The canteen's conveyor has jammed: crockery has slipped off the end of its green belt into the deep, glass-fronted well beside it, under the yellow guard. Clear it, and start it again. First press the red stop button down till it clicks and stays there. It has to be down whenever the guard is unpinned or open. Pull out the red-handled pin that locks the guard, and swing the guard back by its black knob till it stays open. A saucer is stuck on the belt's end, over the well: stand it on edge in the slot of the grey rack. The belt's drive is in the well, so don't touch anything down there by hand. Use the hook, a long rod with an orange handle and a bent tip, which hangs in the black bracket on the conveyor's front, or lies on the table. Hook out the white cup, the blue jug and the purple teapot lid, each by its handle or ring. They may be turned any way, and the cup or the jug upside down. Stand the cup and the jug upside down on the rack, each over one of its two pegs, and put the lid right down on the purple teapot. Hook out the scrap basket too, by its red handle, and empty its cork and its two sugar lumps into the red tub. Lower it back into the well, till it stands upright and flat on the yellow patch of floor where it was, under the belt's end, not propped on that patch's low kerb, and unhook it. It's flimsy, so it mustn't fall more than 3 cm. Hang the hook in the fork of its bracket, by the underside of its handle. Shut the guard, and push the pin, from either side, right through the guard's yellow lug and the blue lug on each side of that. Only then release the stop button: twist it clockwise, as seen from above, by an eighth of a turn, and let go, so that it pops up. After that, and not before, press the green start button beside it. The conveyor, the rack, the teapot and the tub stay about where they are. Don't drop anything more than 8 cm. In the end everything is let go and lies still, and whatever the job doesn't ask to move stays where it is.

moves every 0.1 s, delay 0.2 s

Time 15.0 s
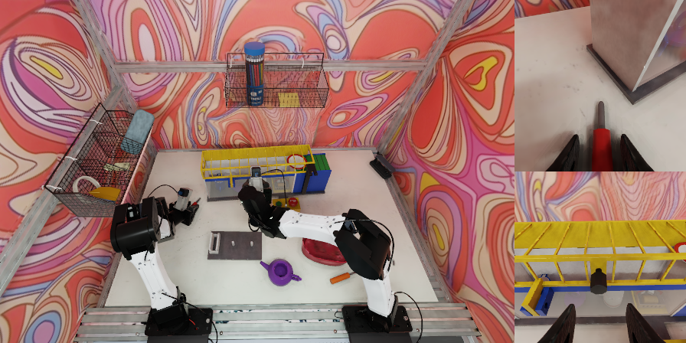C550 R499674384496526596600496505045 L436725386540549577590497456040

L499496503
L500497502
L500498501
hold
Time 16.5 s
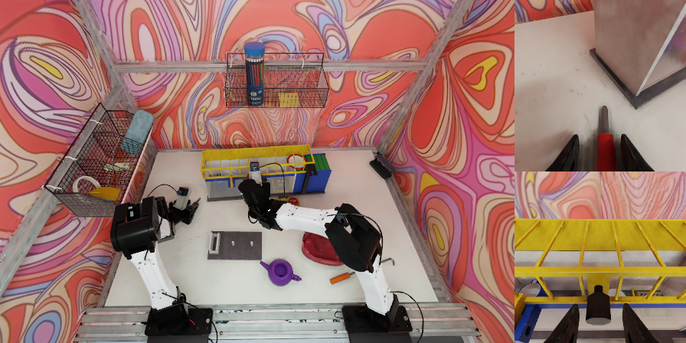C550 R498678392496528596600494505038 L436725387539548579590498456040

R499495507502501502495
R498496505501501502495
R500498504501501501495
R502501503500501501495
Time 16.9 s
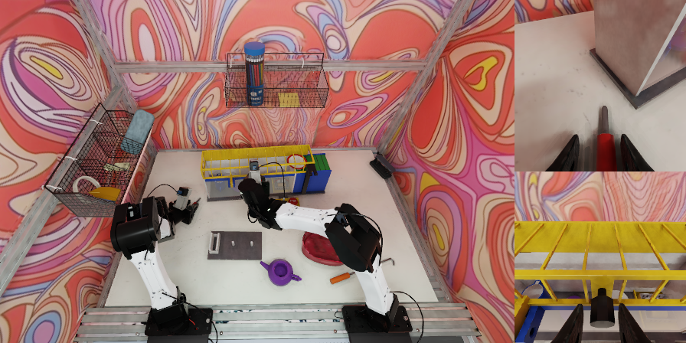C550 R497677392495527596600495506032 L436725387539548579590498456040

R502502502500500500495
R502502502500500500495
R502502501500500500495
R501502500500500500495
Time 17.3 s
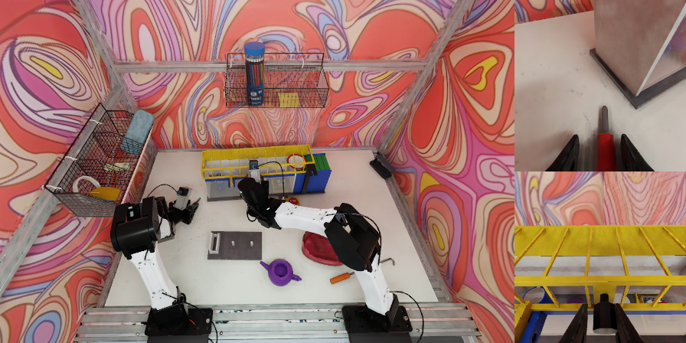C550 R497676393495526596600496506024 L436725387539548579590498456040

R500502499500500500495
R499503499500500500495
R499503498499499500495
R499502498499499500495
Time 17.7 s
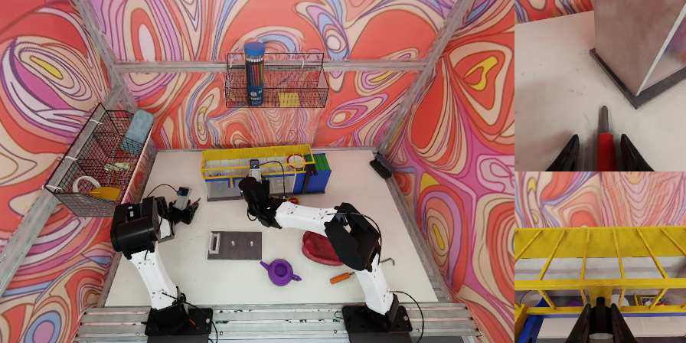C550 R497676394496526597600496505018 L436725387539548579590498456040

R499503498499499499495
R499491503500499499508
R499479508501499500500
R498469514502498500500
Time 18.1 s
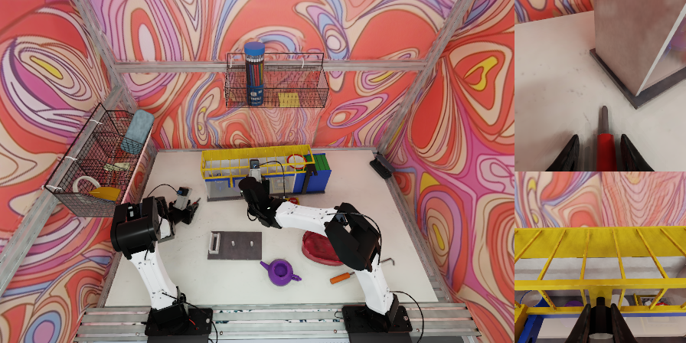C550 R497676394496526597600496505018 L436725387539548579590498456040

R498459520503498500500
R497453527505497502500
R497453531505495503500
R496462533504494502500
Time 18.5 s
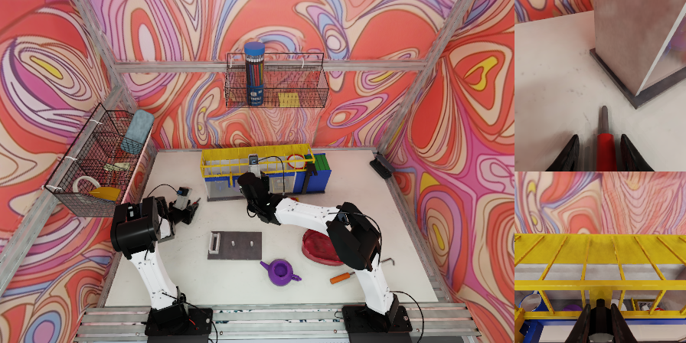C550 R497671396497525597600494505018 L436725387539548578590498456040

R496470532503493500500
R496475534503492499500
R496479535502491499500
R495484536502490498500
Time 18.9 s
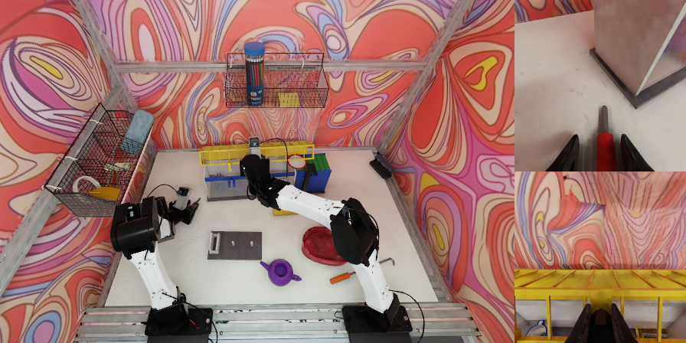C550 R497660405493521598600497508018 L436725387539548578590498456040

R495487538502489499500
R495492538502488499500
R495495538502488498500
R496499526501490498508
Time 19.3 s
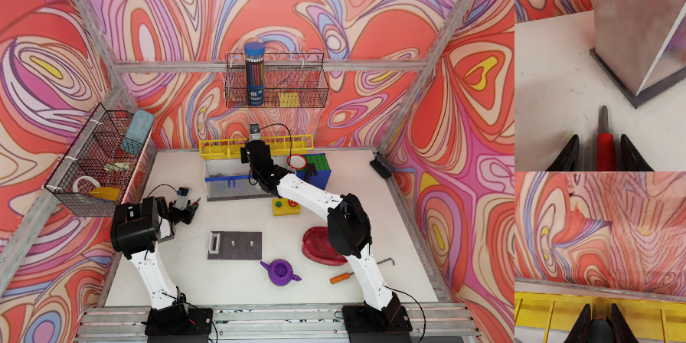C550 R496654416486517598599498515019 L436725387539548578590498456040

R497501514500493498500
R499502505498496498522
R499503503498497498522
R500502502498498498513
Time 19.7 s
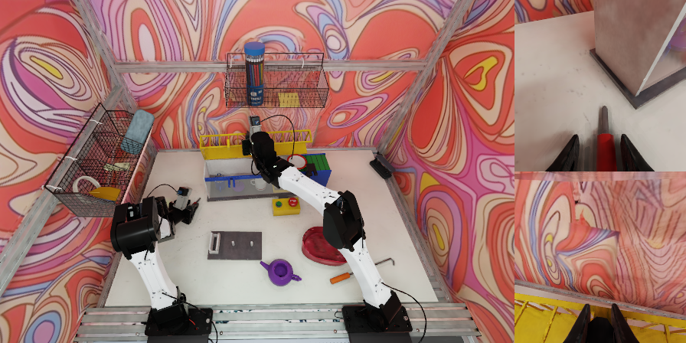C550 R494653425477514596597497523023 L436724387539548579590498456040

R502498502
R503494502
R503494502
R502497501
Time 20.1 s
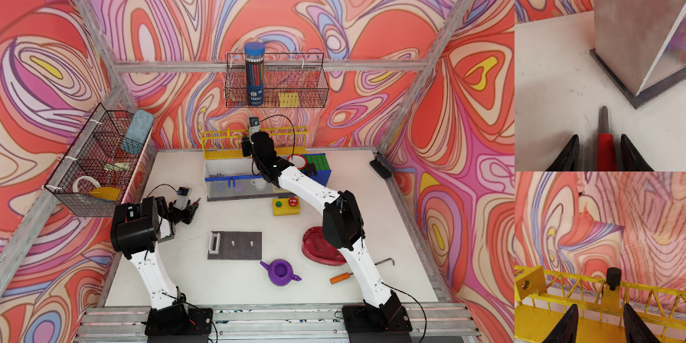C550 R494655425475517595596497526040 L436724387539548579590498456040

hold
R505501486 L498491498
R510499471500499500500 L497482496
R514496458 L496473495
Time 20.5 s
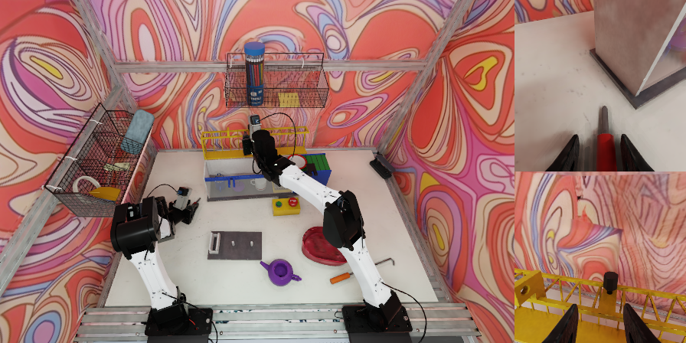C550 R494654425475517595596496526040 L436724387539548578590498456040

R511473466505499504500 L498481494
R513459468509496507506 L503483492496503500500
R517464469509494508506 L509482491494505501500
R525483465505492505500 L514473491494506501500
